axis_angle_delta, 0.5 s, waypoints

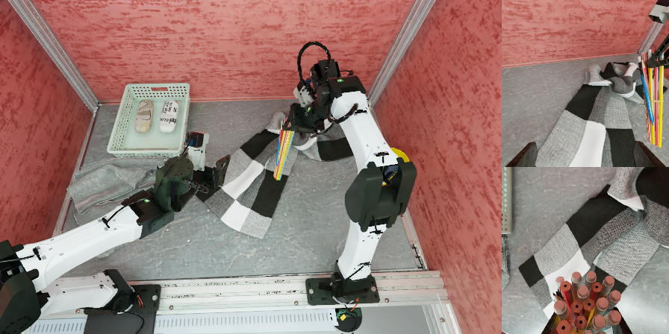R 431 -185 215, 27 41 -87, 11 -91 -40, 39. L 322 39 241, 83 -44 -32, -42 -90 15, 75. Camera -83 -43 868, 51 -2 -86, -4 -100 0

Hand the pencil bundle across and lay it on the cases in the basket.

right position: -6.4 9.9 0.6; rotation: 0.90 0.42 0.11 11.1; gripper: 3.4
left position: -8.5 -3.0 -4.8; rotation: -0.52 -0.66 -0.54 7.1; gripper: 7.4
